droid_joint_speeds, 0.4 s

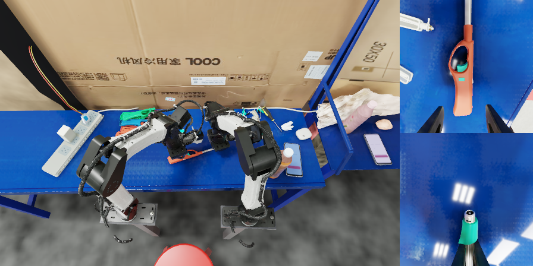R joints 22 107 65 -49 -1 91, 292 -110 14, -1 0 -100, -93 -36 1, 8. L joints -33 92 60 -51 8 35, 239 47 71, 4 -18 -98, -93 -37 3, 48. Camera -155 -32 951, 48 0 -88, 3 -100 2

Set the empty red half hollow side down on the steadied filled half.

[0.00, 0.00, 0.00, 0.00, 0.00, 0.00, 0.94, 0.00, 0.00, 0.00, 0.01, 0.00, 0.00, 0.47]
